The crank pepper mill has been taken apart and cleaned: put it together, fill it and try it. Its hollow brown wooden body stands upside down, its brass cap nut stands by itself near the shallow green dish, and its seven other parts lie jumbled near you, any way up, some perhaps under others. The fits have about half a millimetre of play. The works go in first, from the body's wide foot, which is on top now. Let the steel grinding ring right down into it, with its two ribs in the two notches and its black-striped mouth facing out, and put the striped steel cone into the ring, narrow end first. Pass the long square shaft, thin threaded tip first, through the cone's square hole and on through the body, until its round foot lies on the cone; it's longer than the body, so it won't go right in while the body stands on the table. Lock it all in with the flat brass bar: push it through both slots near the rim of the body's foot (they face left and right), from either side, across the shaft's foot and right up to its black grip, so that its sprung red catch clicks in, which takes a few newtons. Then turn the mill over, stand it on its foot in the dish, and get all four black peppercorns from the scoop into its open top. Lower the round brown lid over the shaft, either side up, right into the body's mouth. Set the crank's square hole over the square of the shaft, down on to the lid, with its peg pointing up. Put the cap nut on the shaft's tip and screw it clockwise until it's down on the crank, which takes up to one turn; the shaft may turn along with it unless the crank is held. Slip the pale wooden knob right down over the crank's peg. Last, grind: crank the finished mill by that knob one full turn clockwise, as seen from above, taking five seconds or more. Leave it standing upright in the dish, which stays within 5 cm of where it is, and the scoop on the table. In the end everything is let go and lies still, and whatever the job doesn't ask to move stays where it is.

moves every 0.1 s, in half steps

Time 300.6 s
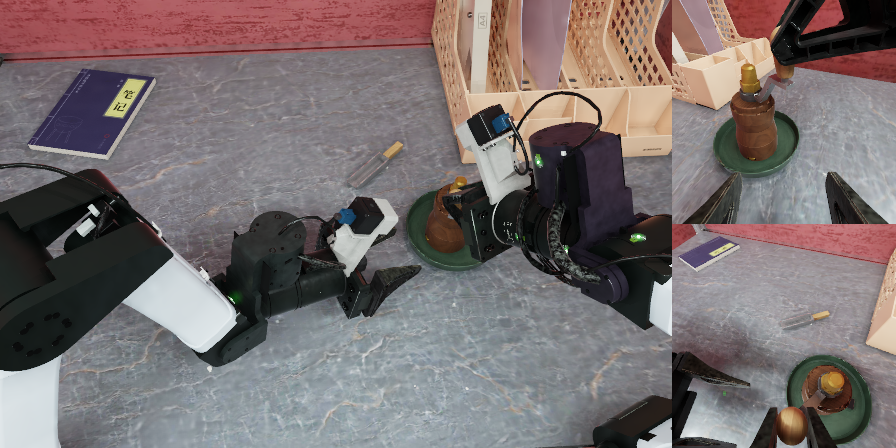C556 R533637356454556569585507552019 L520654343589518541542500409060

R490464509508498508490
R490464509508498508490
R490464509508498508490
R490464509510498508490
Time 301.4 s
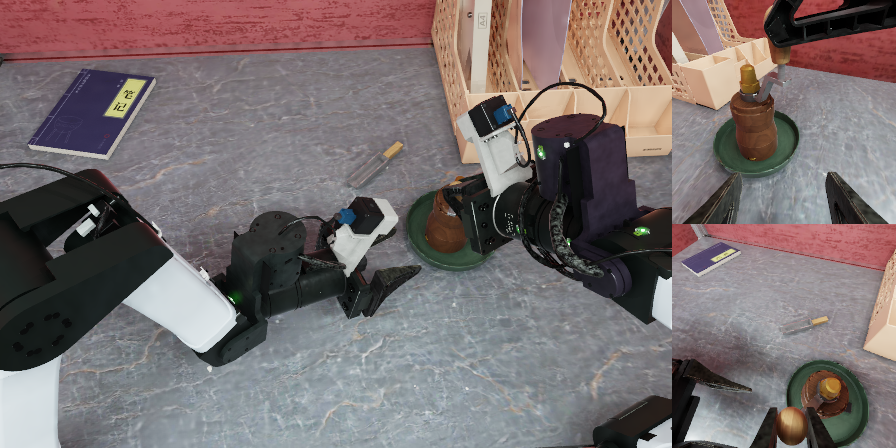C556 R533635356453555569585507552019 L520654343589518541542500409060

R494486504506498504490
R496490502
R498494502
hold
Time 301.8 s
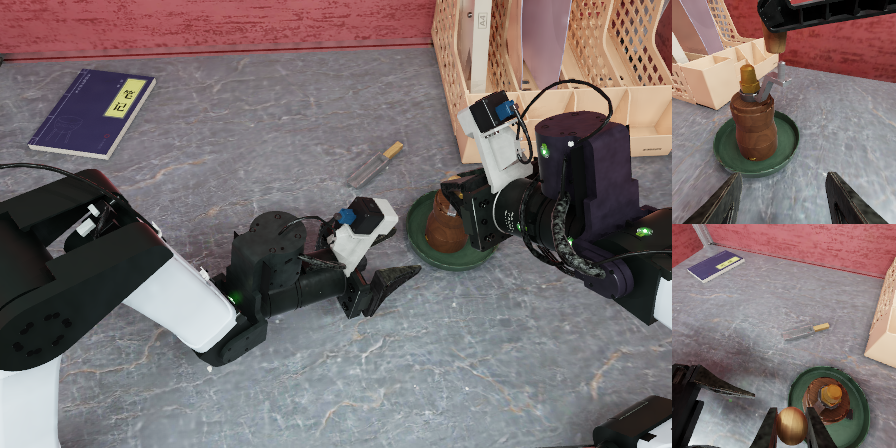C556 R532633357452552570585507553019 L520654343589518541542500409060

hold
R502506498
R502506498
R502506498
R500506498
R500506498
R502506498
R502506500
R502506498
R500506498
R506504494
R510504492
R510508492
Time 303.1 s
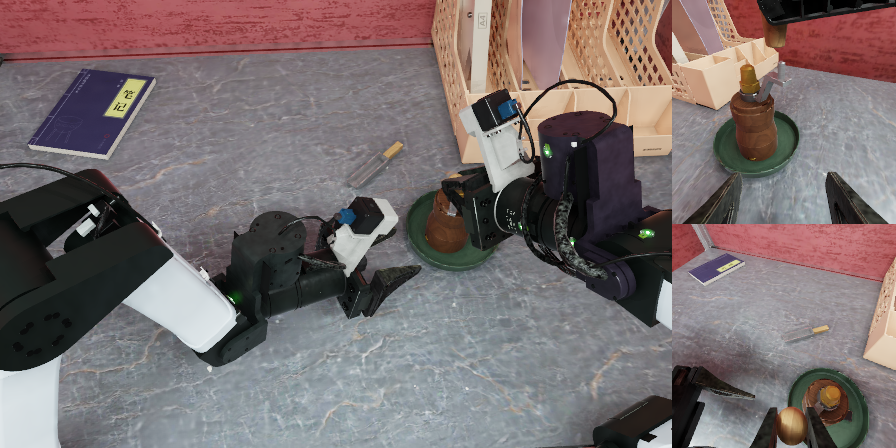C556 R533632357452551571585507552019 L520654343589518541542500409060

R506514492
R504520494
R502516496
R500512496
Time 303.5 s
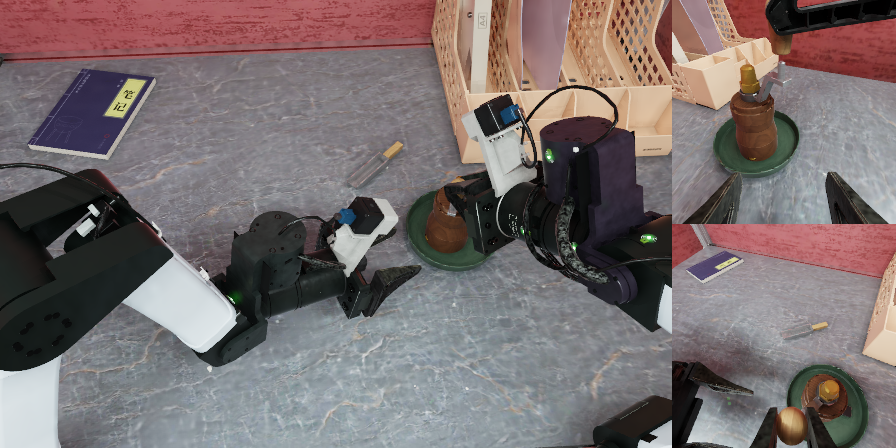C556 R533633356452552571585507552019 L520654343589518541542500409060

R500508498
R500506498
R500504498
R500504500
R500504500
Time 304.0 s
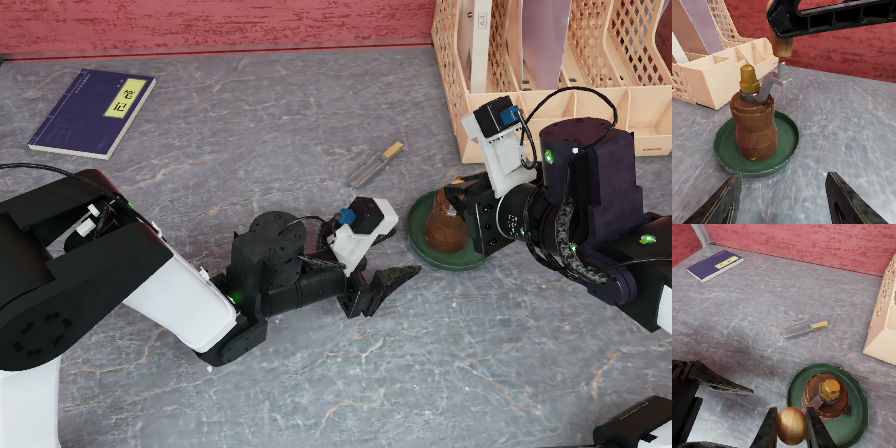C556 R533633356452552571585507552019 L520654343589518541542500409060

R500504500
hold
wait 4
R502500504
R500500502
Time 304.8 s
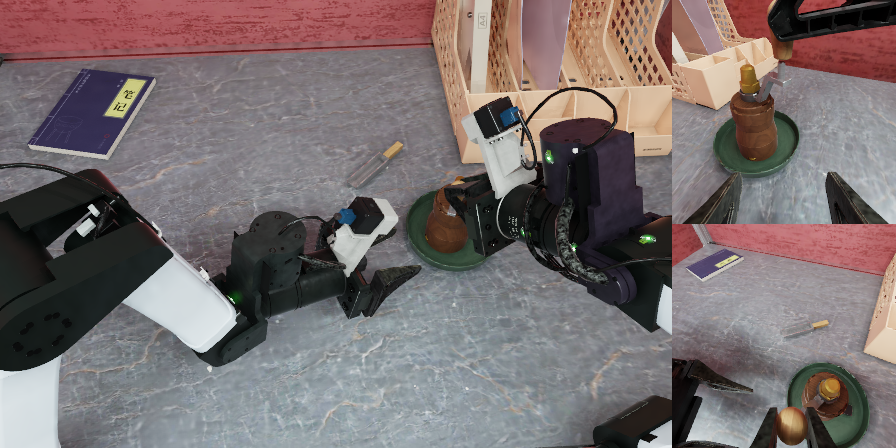C556 R534634356452552570585508552019 L520654343589518541542500409060

R500498502
hold
hold
hold
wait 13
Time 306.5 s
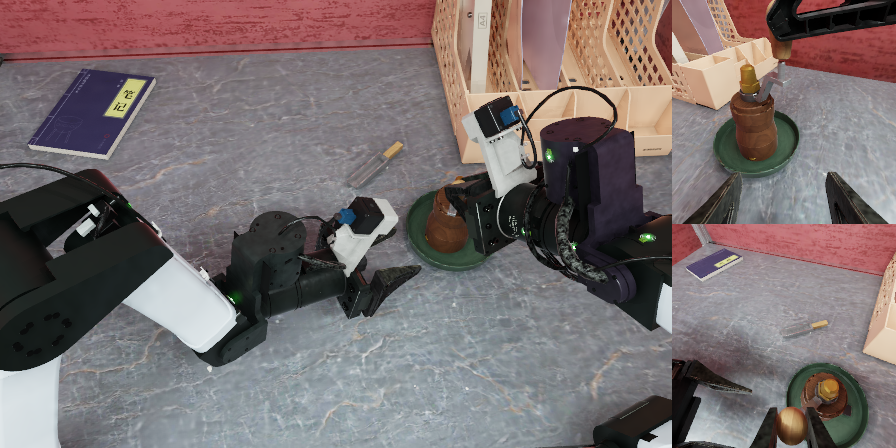C556 R534634356452552570585508552019 L520654343589518541542500409060

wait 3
R498506498
R496512496
R498514496
R500516496
R500520496
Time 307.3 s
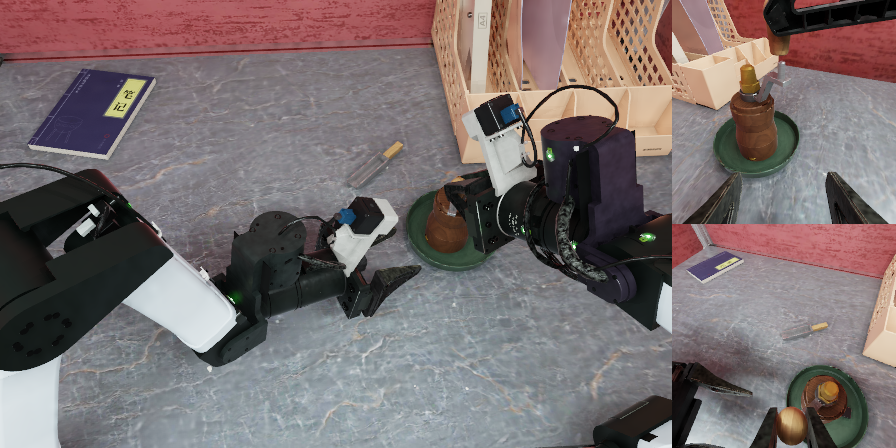C556 R533633357452551571585507552019 L520654343589518541542500409060

R500524496
R500526494
R500524494
R502522494
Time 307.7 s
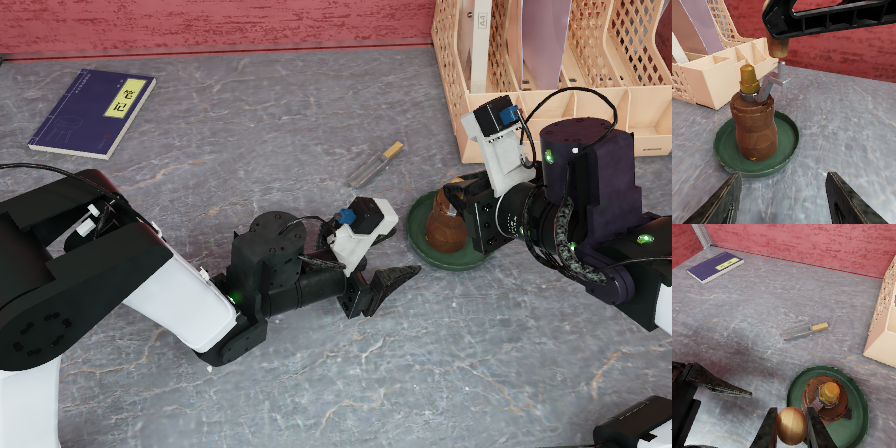C556 R533634357452551571585507552019 L520654343589518541542500409060

R502522494
R502522494
R502518494
R502510496
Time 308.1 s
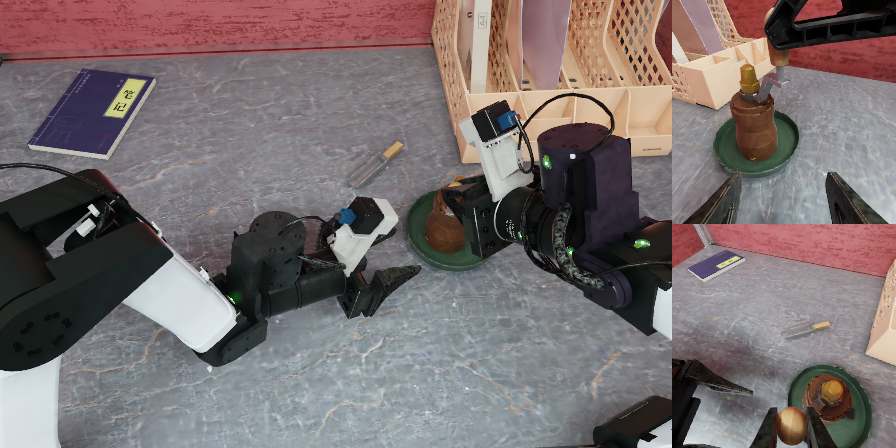C556 R533635356451551571584507553019 L520654343589518541542500409060

R504510496
R504510496
R504510496
R504510496
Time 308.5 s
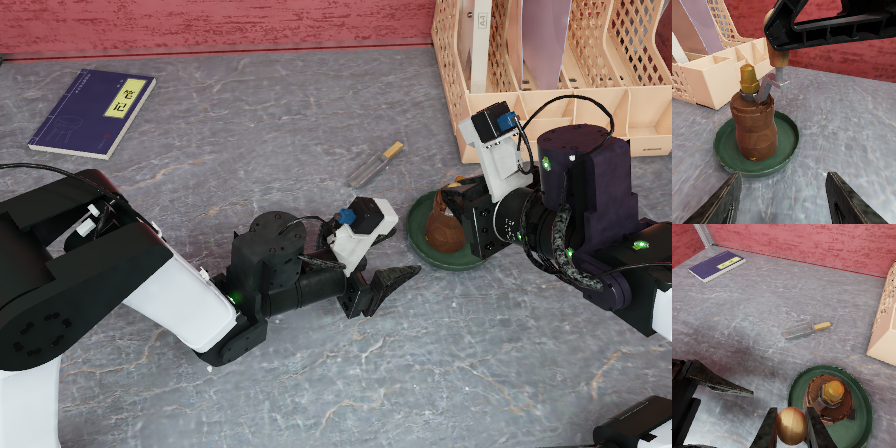C556 R533635356451551571584507553019 L520654343589518541542500409060

R504508496
R502506498
hold
R498494500
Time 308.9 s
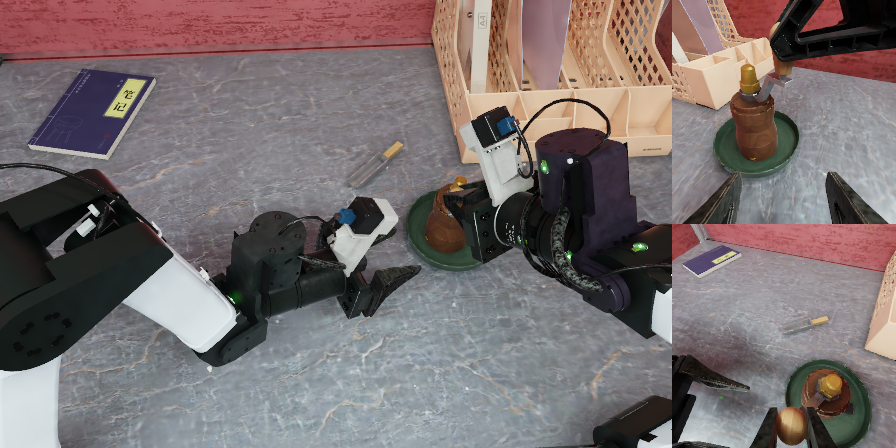C556 R534637356453553571585507552019 L520654343589518541542500409060

R498494500
R498494500
R498494502
R498494502
R498494502
R498494502
R498494502
R498494502
R498494502
R498494502
R498496502
R498496502
R498500502
R498504502
R498504502
R498504502
R498504502
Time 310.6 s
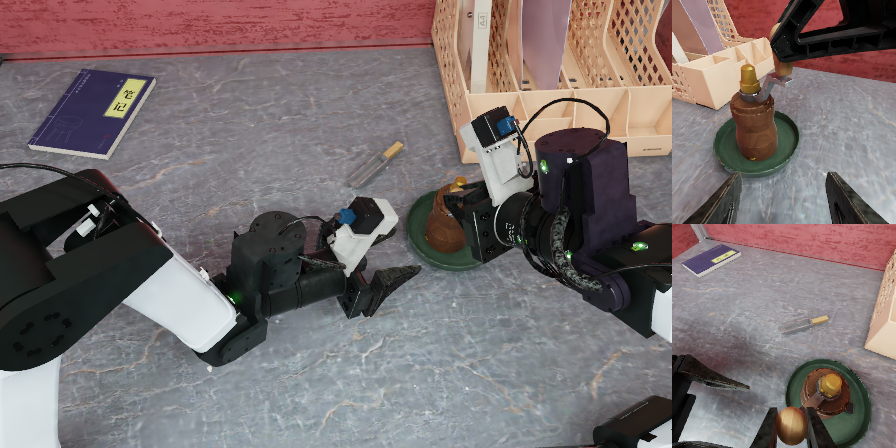C556 R534637356453553571585507552019 L520654343589518541542500409060

R498504502
R500506500
R500506498
R500506498
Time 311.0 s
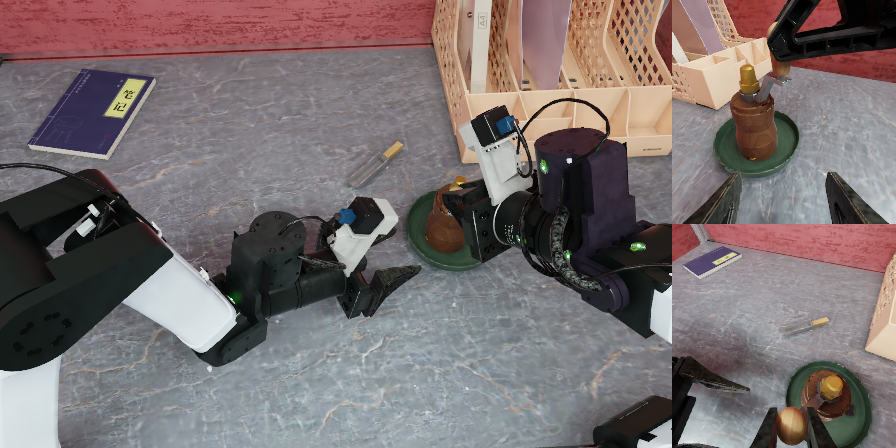C556 R533637356452552571585507552019 L520654343589518541542500409060

R500506498
R500504498
hold
hold
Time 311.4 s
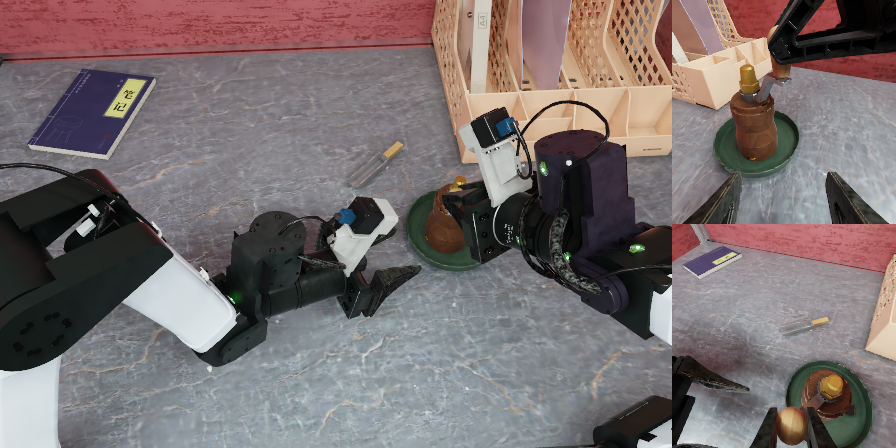C556 R533637356452552571585507552019 L520654343589518541542500409060

R500502500
R498500500
R496500502
R496500502
R494500504
R494498504500498500490
R492498506
